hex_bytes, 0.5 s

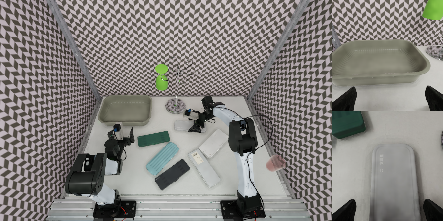R 155 856 582, -62 78 6, 11 2 99, 93. L -245 776 498, 7 13 99, 100 -2 -6, 93. Camera 897, 0 77 63, 100 0 0

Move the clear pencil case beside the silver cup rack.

7758078AC7F78008016E9800800800800800800000
